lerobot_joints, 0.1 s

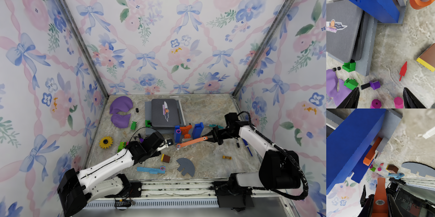R joints 1 80 51 -50 -49 65, 250 -174 144, 11 77 -63, -84 -28 -47, 20. L joints -52 62 44 -39 -19 33, 214 125 151, 57 -21 -80, -82 -25 -52, 62. Camera -116 85 900, 62 -1 -78, -1 -100 0
{"right_j1.pos": 0.7, "right_j2.pos": 80.1, "right_j3.pos": 50.9, "right_j4.pos": -50.0, "right_j5.pos": -49.3, "right_j6.pos": 65.3, "right_grip.pos": 22, "left_j1.pos": -51.5, "left_j2.pos": 61.6, "left_j3.pos": 44.3, "left_j4.pos": -39.4, "left_j5.pos": -18.8, "left_j6.pos": 33.3, "left_grip.pos": 68}

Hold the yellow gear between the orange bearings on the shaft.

{"right_j1.pos": -0.7, "right_j2.pos": 80.3, "right_j3.pos": 53.8, "right_j4.pos": -53.0, "right_j5.pos": -46.4, "right_j6.pos": 64.8, "right_grip.pos": 7, "left_j1.pos": -38.5, "left_j2.pos": 68.7, "left_j3.pos": 49.1, "left_j4.pos": -50.7, "left_j5.pos": -21.4, "left_j6.pos": 41.1, "left_grip.pos": 69}
